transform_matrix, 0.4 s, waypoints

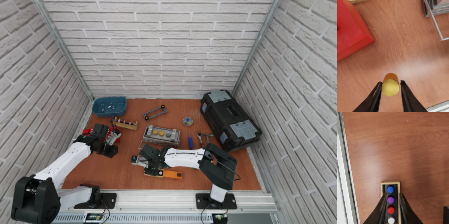R 155 52 52, 9 41 -91, 99 -16 3, 24. L 239 253 88, 28 -13 -95, -42 -91 0, 30. Camera -123 -59 886, 64 0 -77, 0 -100 1
right matrix: 0.130 0.987 0.090 0.155 0.896 -0.155 0.415 0.052 0.424 0.027 -0.905 0.052; gripper: 0.024
left matrix: 0.864 -0.418 0.280 0.239 -0.397 -0.908 -0.132 0.253 0.310 0.003 -0.951 0.088; gripper: 0.030

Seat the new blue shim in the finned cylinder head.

right matrix: 0.117 0.991 0.061 0.151 0.905 -0.132 0.404 0.055 0.408 0.008 -0.913 0.033; gripper: 0.023
left matrix: 0.864 -0.418 0.280 0.239 -0.396 -0.909 -0.132 0.253 0.309 0.003 -0.951 0.088; gripper: 0.019
